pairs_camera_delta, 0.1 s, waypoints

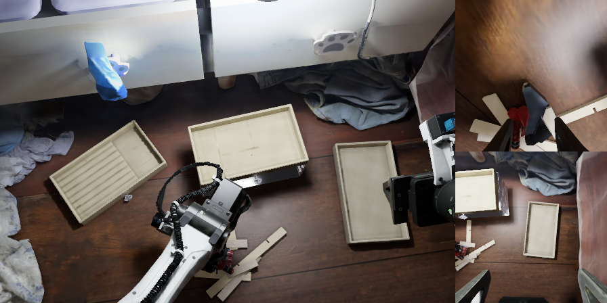R 293 49 664, -9 -17 98, 99 -15 6, 94. L -40 200 906, -1 33 94, 39 -87 31, 43. Camera 967, 0 -32 -95

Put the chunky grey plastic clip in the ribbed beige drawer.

L: position x=-1 y=+5 z=+11 rotation rx=+0.0 ry=+0.2 rz=+0.3 grip=-1
